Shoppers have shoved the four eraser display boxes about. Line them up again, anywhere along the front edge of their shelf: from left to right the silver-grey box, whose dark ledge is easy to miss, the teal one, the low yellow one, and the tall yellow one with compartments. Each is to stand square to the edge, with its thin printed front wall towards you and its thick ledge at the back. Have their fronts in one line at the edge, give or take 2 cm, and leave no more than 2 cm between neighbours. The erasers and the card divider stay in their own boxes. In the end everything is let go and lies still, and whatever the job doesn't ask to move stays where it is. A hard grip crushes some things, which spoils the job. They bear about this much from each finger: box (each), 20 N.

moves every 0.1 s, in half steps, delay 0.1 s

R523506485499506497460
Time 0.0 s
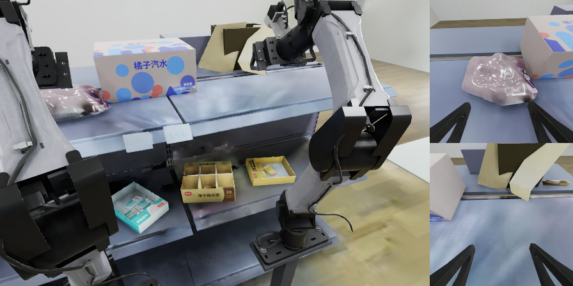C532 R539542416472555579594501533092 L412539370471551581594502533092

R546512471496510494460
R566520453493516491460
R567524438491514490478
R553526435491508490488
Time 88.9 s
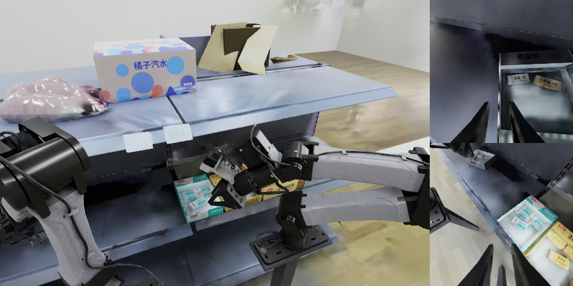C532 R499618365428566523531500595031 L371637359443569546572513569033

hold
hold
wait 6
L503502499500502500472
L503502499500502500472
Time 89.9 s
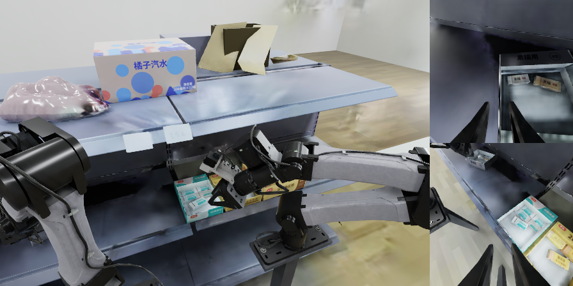C532 R499618365428566523531500595031 L371637359443568546572514568025

L503502499500500500488
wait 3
L503494499
L503488499
L503480499
L503474499
L503474499
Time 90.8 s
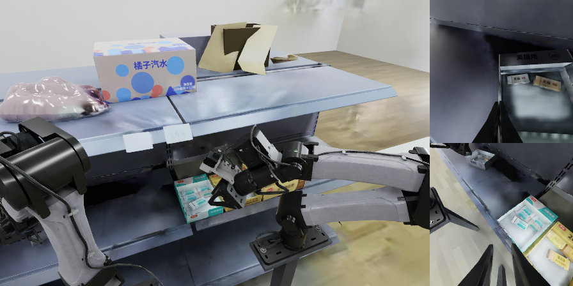C532 R499618365428566523531500595031 L371637359443568546572514568003

L500476500
L497476503
L496478505
L496478505
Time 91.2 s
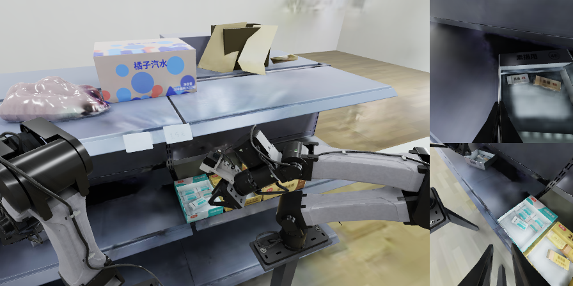C532 R499618365428566523531500595031 L372637359444569546572514568003

L496476505
L494478504
L493480506
L494488504
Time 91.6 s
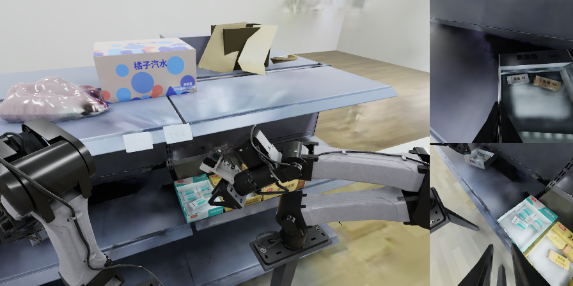C532 R499618365428566523531500595031 L372635359444569546572514568003

L497494503
hold
L497496501
hold
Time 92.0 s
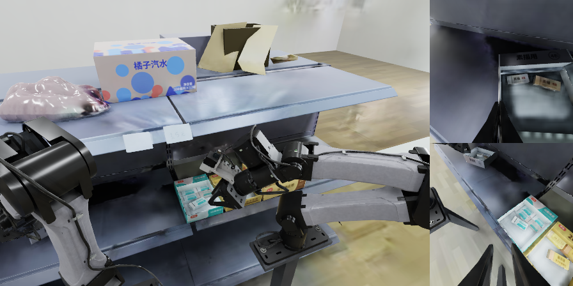C532 R499618365428566523531500595031 L372634359444569546572514568003

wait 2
L523498492497498497500
L545498483494494493500
L573500483494492493500
L595514483492492493500
L580536476490490487500
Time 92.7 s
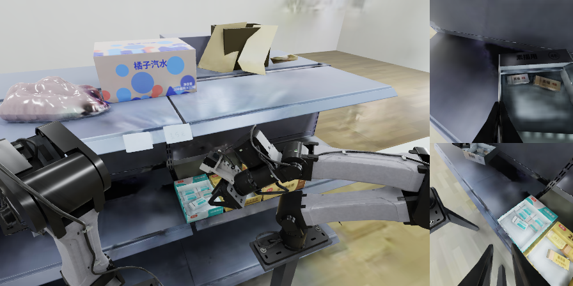C532 R499618365428566523531500595031 L377628361442566548573514567003

L577544474488490487500
L575542478489490489500
L582540483490494492500
L583536485490496494500
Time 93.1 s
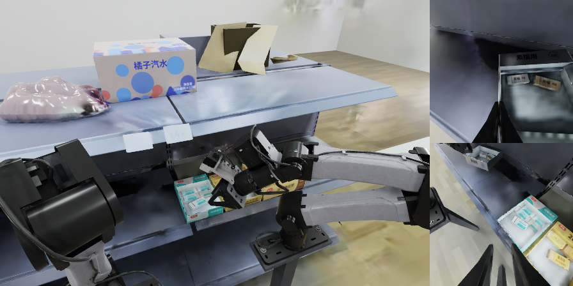C532 R499618365428566523531500595031 L390629362445568549575514565003

L580534482489494496500
L576534480489494496500
L576534476488496498500
L575532473487496499500
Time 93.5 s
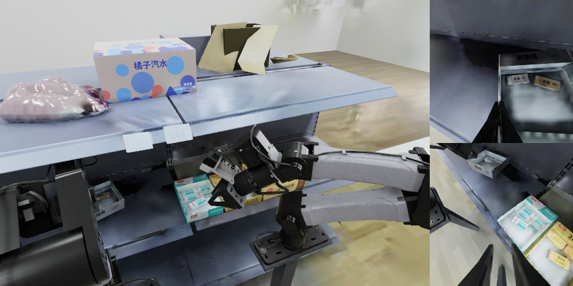C532 R499618365428566523531500595031 L404628366448567553579513560003

L568532473487496499500
L565530472489496500500
L563528471490496503500
L560526472492498503500
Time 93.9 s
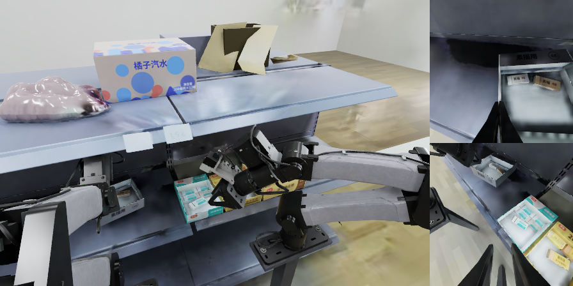C532 R499618365428566523531500595031 L418628368454567558584512553003

L562526473492502503500
L558526473494502504500
L547524473495500507500
L542528475498500506500
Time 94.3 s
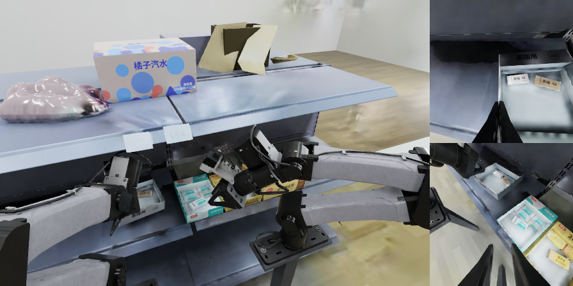C532 R499618365428566523531500595031 L433628369461567563590511543003

L528530477497498507500
L520534476497498507500
L511542477495498509500
L502544477495496509500
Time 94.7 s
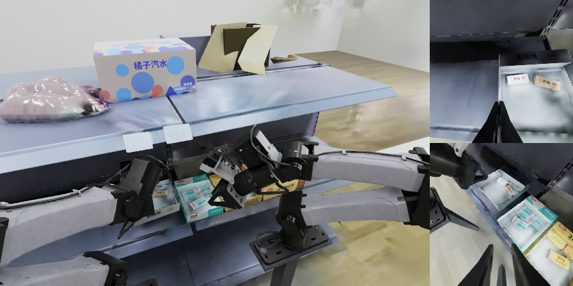C532 R499618365428566523531500595031 L443628369468566568593508536003

L496542481496494509500
L494532487498494510500
L491530490498494510500
L489530489498494510500
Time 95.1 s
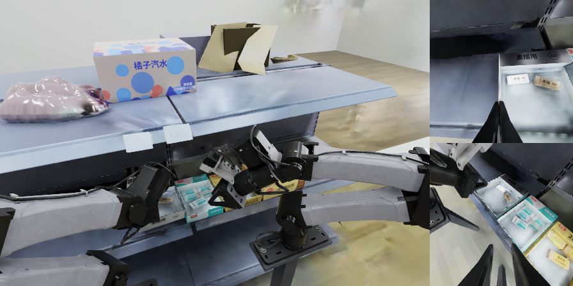C532 R499618365428566523531500595031 L447632367470568567594509533003

L487532489496496511500
L488534487493496512500
L488532487493498512500
L487528489496496511500
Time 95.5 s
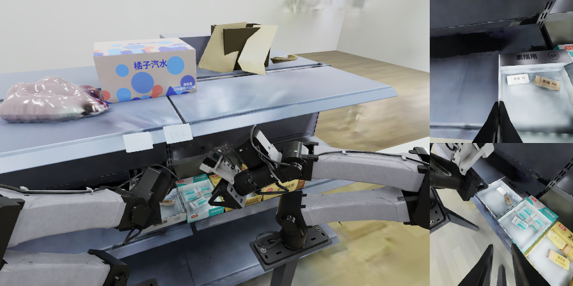C532 R499618365428566523531500595031 L447634367469568566594511533003

L485522488496496509500
L484522487496496509500
L484520487496496509500
L484520487496496509500
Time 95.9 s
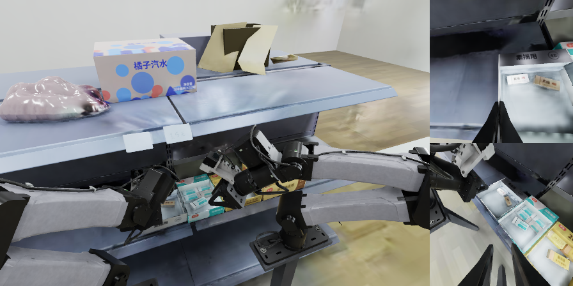C532 R499618365428566523531500595031 L448635367469568566594511532003

L485516490497496507500
L487508495500496506500
L491504496
L493504497
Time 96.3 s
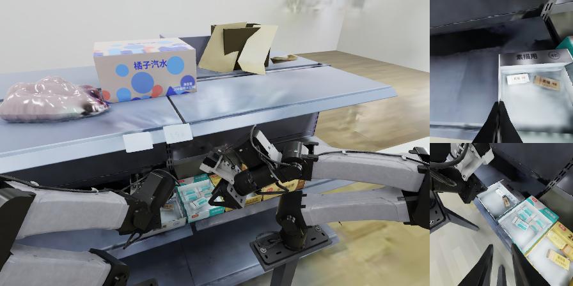C532 R499618365428566523531500595031 L447637366467568565594514533003

L493502495
L495502496
L497502497
L497502497
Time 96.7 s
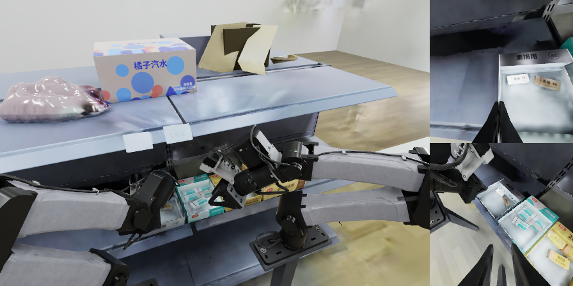C532 R499618365428566523531500595031 L446637366466568565593514534003

L497502497
L497502497
L500502496
L500502496
L499502497
L497502497
L497502497
L499502497
L499502497497500501529
L499502497497500501529
L499502497498500499516
hold
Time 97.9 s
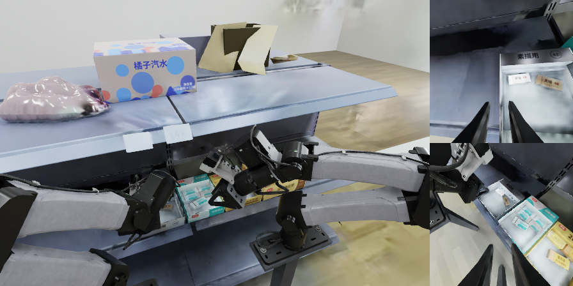C532 R499618365428566523531500595031 L446637365465568565593515534031

hold
hold
L506482502
L505462504
L507436505
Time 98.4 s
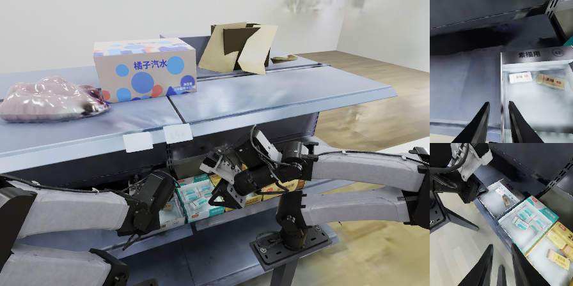C532 R499618365428566523531500595031 L445637365465568564593517534032

L510414508506500496500
L514416501504502495500
L515428489501500496500
L523444479502500494500
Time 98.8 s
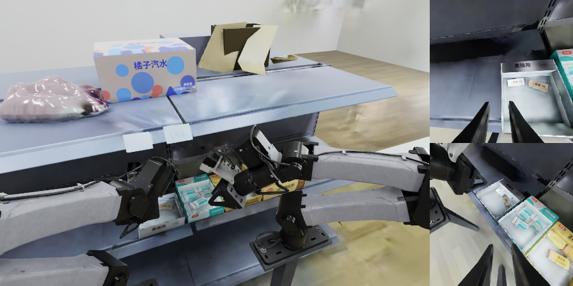C532 R499618365428566523531500595031 L447626365466567566593514533032

L529452475504496491500
L534464474507494488500
L530470477510490487500
L526478482511490487500
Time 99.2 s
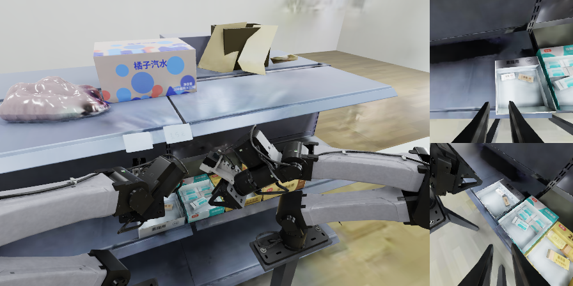C532 R499618365428566523531500595031 L453622362471569567595512529032

L517478489511488489500
L516480493510488491500
L514480497510490491500
L516482498508492490500
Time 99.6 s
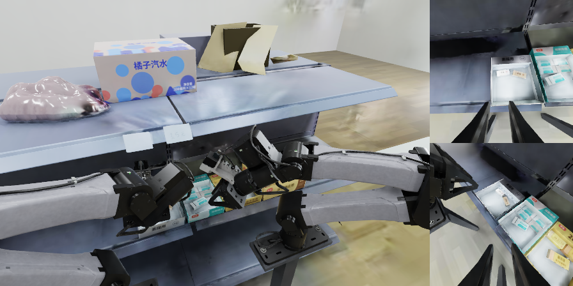C532 R499618365428566523531500595031 L456621359473568569595506530032

L516482498507492492500
L516482498507492492500
L518482498509494493500
L513482501507492492500
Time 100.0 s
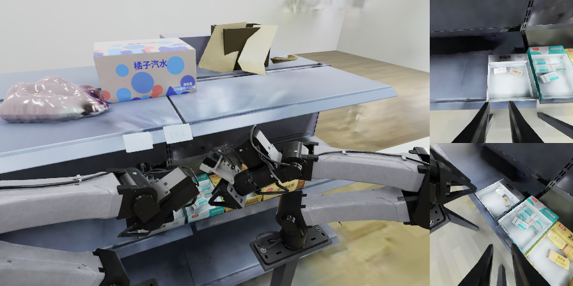C532 R499618365428566523531500595031 L459621357475567569595503531032

L507482505507494494500
L502482505506494496500
L502482505505496498500
L504482506504496500500
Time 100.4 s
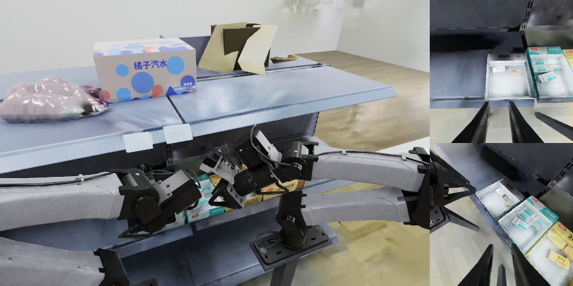C532 R499618365428566523531500595031 L460621357475567570595501532032

L504482506504496500500
L504484506
L501492503
hold
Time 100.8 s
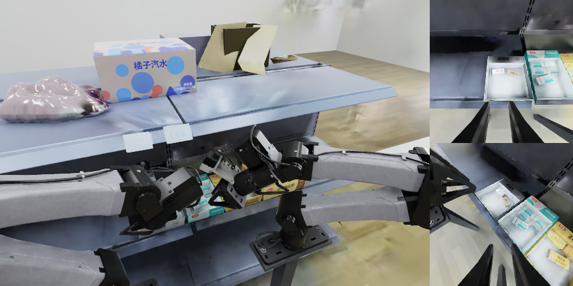C532 R499618365428566523531500595031 L460619357474566571594500534032

hold
hold
hold
hold
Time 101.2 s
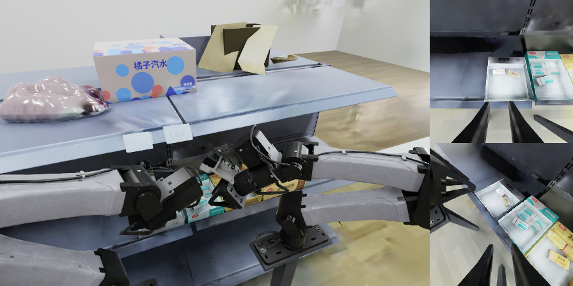C532 R499618365428566523531500595031 L460619357474566571594500534032

hold
hold
hold
hold
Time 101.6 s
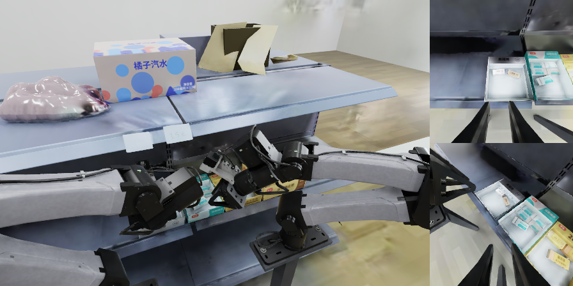C532 R499618365428566523531500595031 L460619357474566571594500534032

hold
hold
hold
hold
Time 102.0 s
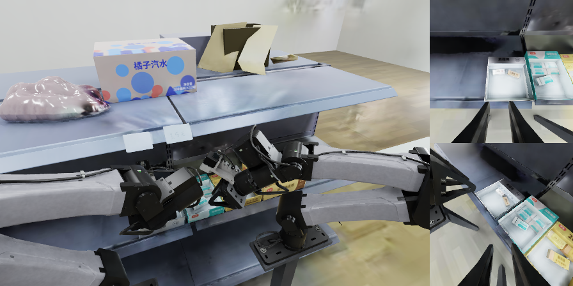C532 R499618365428566523531500595031 L460619357474566571594500534032

hold
hold
hold
hold
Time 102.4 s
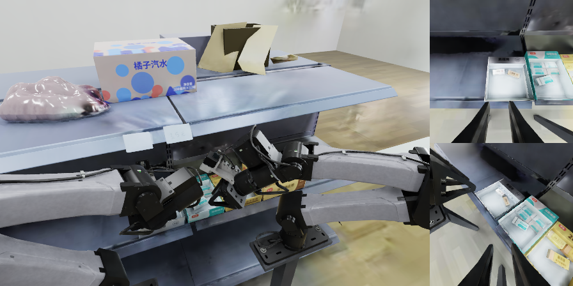C532 R499618365428566523531500595031 L460619357474566571594500534032

done
